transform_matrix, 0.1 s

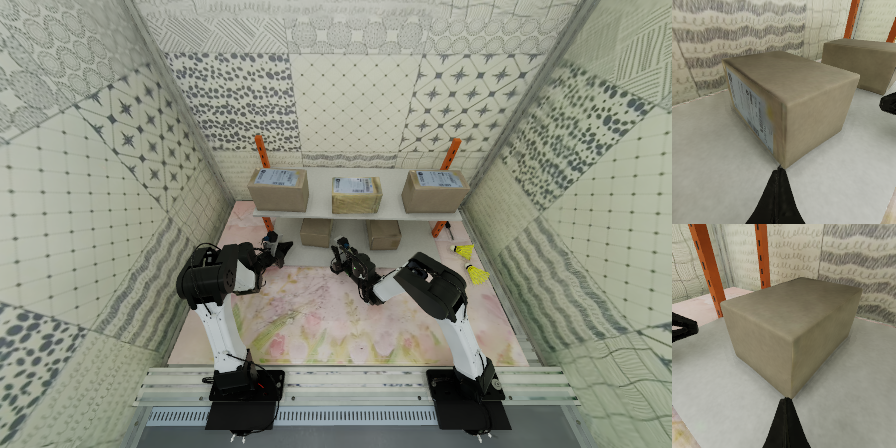R 422 66 71, 80 58 -16, 59 -81 0, 0. L 444 237 71, 71 -69 -16, -69 -72 2, 0. Camera -36 57 783, 63 0 -77, 0 -100 0
right matrix: 0.130 0.586 0.800 0.422 0.098 -0.810 0.578 0.066 0.987 0.003 -0.162 0.071; gripper: 0.000
left matrix: 0.128 -0.693 0.710 0.444 -0.096 -0.721 -0.686 0.237 0.987 0.019 -0.159 0.071; gripper: 0.000

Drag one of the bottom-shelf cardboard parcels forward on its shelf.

right matrix: 0.133 0.585 0.800 0.422 0.099 -0.811 0.576 0.066 0.986 0.003 -0.166 0.071
